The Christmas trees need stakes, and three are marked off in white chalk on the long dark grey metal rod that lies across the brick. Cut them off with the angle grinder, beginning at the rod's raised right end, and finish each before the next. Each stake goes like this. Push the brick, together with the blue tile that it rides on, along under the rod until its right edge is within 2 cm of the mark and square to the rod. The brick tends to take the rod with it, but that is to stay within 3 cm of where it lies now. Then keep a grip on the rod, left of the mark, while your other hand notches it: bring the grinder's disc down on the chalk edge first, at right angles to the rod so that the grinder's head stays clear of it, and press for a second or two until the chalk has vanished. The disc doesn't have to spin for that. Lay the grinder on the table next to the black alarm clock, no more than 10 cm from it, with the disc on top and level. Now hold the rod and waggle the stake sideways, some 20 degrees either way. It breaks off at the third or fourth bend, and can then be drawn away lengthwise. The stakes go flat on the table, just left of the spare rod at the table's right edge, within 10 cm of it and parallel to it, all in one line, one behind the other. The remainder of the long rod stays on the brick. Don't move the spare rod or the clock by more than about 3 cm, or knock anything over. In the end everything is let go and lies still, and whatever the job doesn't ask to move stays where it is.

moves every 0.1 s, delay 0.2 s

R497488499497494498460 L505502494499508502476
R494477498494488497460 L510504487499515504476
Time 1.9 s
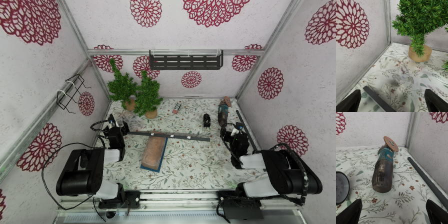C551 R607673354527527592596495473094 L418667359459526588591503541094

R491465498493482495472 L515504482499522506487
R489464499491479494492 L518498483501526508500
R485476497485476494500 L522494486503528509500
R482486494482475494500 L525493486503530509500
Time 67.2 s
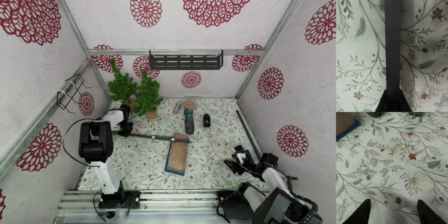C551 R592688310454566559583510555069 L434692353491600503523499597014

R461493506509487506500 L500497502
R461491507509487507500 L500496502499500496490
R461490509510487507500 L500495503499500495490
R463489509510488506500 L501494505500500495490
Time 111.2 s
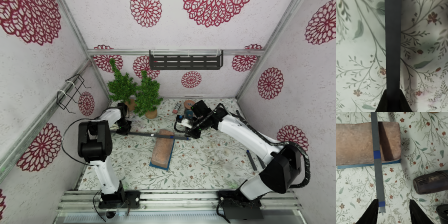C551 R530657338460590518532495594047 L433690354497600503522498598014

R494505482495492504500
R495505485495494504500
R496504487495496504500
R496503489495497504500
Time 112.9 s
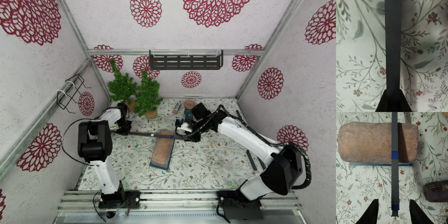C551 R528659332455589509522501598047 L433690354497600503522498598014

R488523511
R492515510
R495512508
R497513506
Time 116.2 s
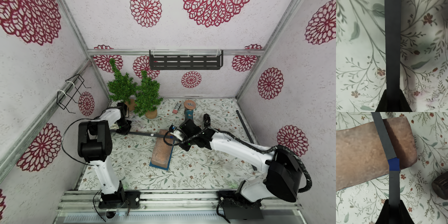C551 R521670330463588530551493586014 L433690355497600503522497598014

R502499515491447502490 L502500504
R500500512493451503490 L503500506503503499490
R498501509496455504490 L503500507503503499490
R498501504499468503490 L503500507503503499490
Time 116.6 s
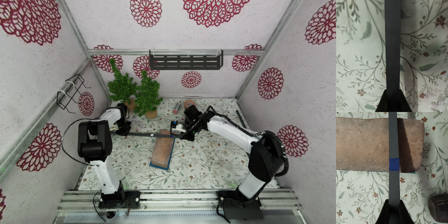C551 R523669337455589500515508599014 L432690352495600500519501598014

R499501501501480502490 L503500507503503499490
R500500493504497501490 L503500507503503499490
R500500488505509501490 L503500507503503499490
R500499482507524500490 L503500507503503499490
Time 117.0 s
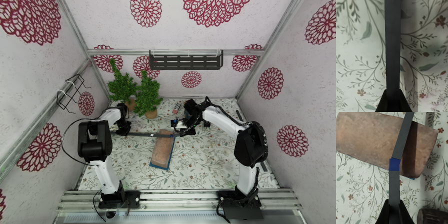C551 R523670341455588486489511599014 L432690352495600500519501598014

R498498479508536498490 L502500507503503499490
R495497477507544498490 L502500505502502499490
R493498478506549499490
R492499482504546500490 L500500498
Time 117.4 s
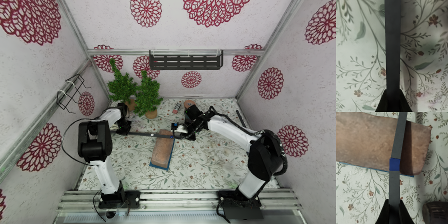C551 R523670336454588506510499599014 L433690354496600503521498598014

R493500484503541501490 L500501496
R495500490500528502490 L500500496
R497500495499517502490 L500500496
R501499501496500503490 L500500496
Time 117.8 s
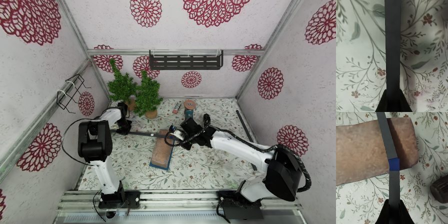C551 R521670330464588531549490586014 L433690355496600504522497597014

R504499506495487502490 L500500497
R505499511492471502490 L500500497
R506499514491459502490
R504499509493465501490 L501500503
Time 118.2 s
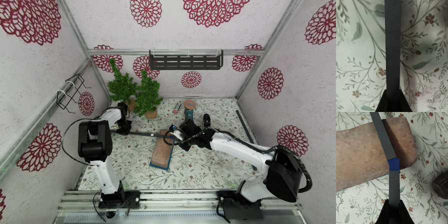C551 R521670330463588530552493585014 L433690354496600503521498598014

R500499501497475501490 L502500506503502499490
R501499496500486501490 L503500509504503499490
R504498496501492500490 L503500509504503499490
R511497494499494500490 L502500509504503499490
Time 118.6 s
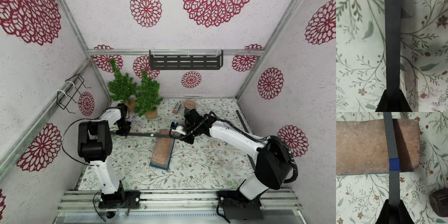C551 R523670335456589513529500596014 L432690352495600499518502598014

R518496491499494500490 L503500509504503499490
R530493487498495500490 L503500509504503499490
R543490484498496499490 L502500509504503499490
R540489484498497497490 L502500509504503499490
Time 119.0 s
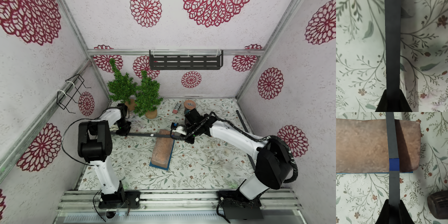C551 R523670335454588513524499597014 L432690352495600499518502598014

R533491486498498496490 L496501511505503500490
R520495489498498496490 L494501511505502500490
R511497492499498498490 L494501511505502500490
R507494494 L494501511505502500490
